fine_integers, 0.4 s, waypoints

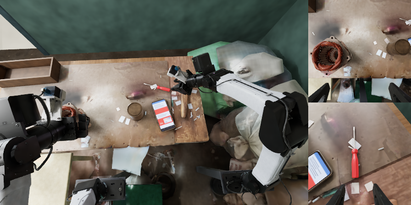R 447 -42 67, 25 62 -75, 92 -39 -1, 45. L 239 337 253, 47 0 -88, 1 -100 0, 94. Camera 113 78 727, 35 -2 -94, -5 -100 0
44731,-4241,6715,-21789,-14361,-8237,4471,23918,33726,25338,30449,114,7659,9389

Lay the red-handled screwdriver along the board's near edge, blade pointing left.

44775,-3091,6174,-21254,-14639,-8141,4428,23918,33726,25338,30449,114,7659,9426
